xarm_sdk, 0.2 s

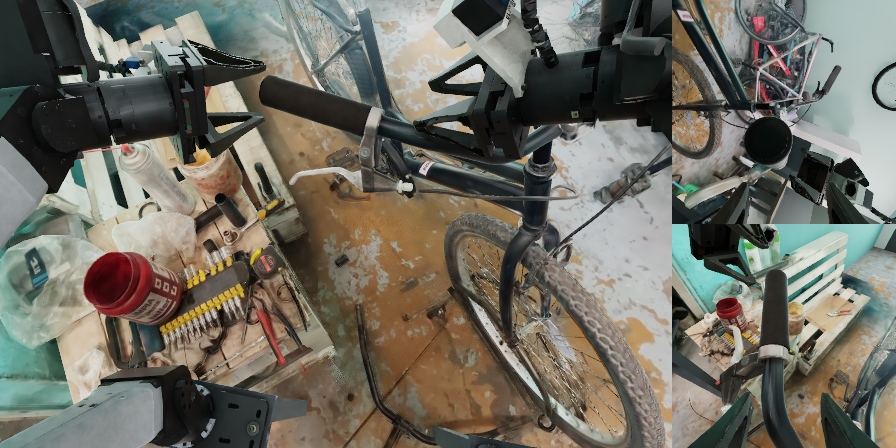R 343 -22 495, 17 86 -48, 98 -19 1, 51. L 331 166 500, 58 -72 -38, 42 -14 90, 55. Camera 58 2 827, 38 14 -91, 18 -98 -8
right.set_servo_cartesian([342.8, -22.3, 494.6, 178.5, -61.3, 80.2])
right.set_gripper_position(466)
left.set_servo_cartesian([331.1, 165.9, 500.5, 112.9, 12.8, 44.1])
left.set_gripper_position(501)

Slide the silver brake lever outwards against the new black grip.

right.set_servo_cartesian([331.0, -32.5, 507.3, 181.7, -61.3, 78.7])
right.set_gripper_position(470)
left.set_servo_cartesian([314.6, 181.6, 511.4, 113.8, 12.3, 43.6])
left.set_gripper_position(510)
